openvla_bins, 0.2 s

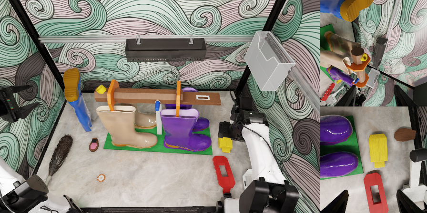R 309 128 805, 10 35 93, 97 16 -16, 74. L -423 -35 599, 43 -40 81, -9 -91 -40, 57. Camera 888, -1 -64 -77

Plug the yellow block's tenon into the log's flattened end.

133 136 144 118 126 129 206 128 128 128 128 128 128 157
